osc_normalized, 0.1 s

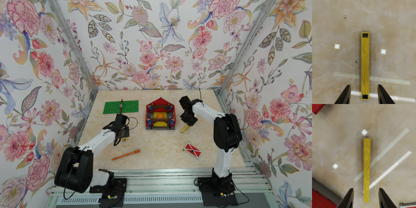R 373 -196 65, 13 -12 -98, -74 -67 -1, 34. L 303 259 64, 47 6 -88, 12 -99 0, 35. Camera -130 47 872, 65 -2 -76, -1 -100 1

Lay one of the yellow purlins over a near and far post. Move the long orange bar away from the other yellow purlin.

[-0.002, -0.002, -0.030, -0.004, 0.005, -0.002, 0.27, 0.000, 0.000, 0.000, 0.000, 0.000, 0.000, 0.21]
